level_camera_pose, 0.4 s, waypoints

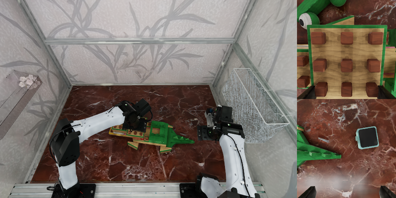R 288 704 361, 1 91 42, 100 0 -1, 79. L -71 748 423, 5 96 28, 99 -1 -15, 77. Camera 876, 0 77 64, 100 1 0
R572676340501591542600500499079 L482687356505596528599499485077

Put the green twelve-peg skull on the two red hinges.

R572676340501591542600500499078 L482685355505596526599498487036
